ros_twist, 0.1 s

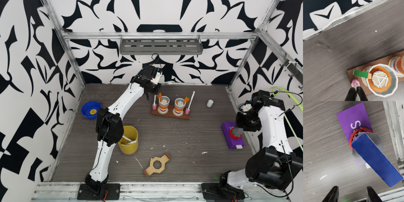R 250 -403 190, 16 -6 -98, -36 -93 0, 35. L 511 21 200, 57 -31 -76, -49 -87 -1, 4. Camera -151 59 883, 64 -1 -77, -1 -100 1

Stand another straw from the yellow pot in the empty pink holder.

right_twist: {linear: {x: 0.000, y: 0.000, z: 0.000}, angular: {x: 0.00, y: 0.00, z: 0.00}}
right_gripper: {position: 0.036}
left_twist: {linear: {x: -0.003, y: 0.006, z: -0.022}, angular: {x: 0.00, y: 0.00, z: 0.00}}
left_gripper: {position: 0.000}
